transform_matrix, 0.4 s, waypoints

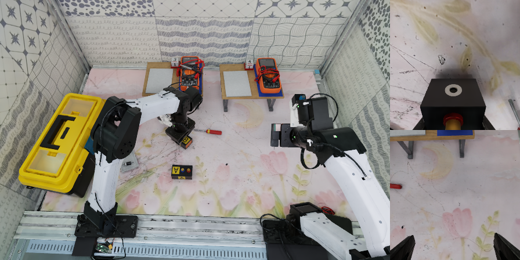R 257 -273 212, 58 0 -81, 1 -100 1, 92. L 338 79 27, -1 0 -100, 80 -60 -1, 44. Camera -143 -3 863, 53 3 -85, 3 -100 -2
right matrix: 0.815 0.008 0.580 0.257 0.010 -1.000 -0.001 -0.273 0.580 0.006 -0.815 0.212; gripper: 0.092
left matrix: 0.599 0.801 -0.011 0.338 0.801 -0.599 0.001 0.079 -0.006 -0.010 -1.000 0.027; gripper: 0.044

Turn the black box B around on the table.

right matrix: 0.815 0.008 0.579 0.257 0.010 -1.000 -0.001 -0.273 0.579 0.006 -0.815 0.212; gripper: 0.093
left matrix: 0.966 0.258 0.000 0.324 0.258 -0.966 0.006 0.057 0.002 -0.006 -1.000 0.054; gripper: 0.000
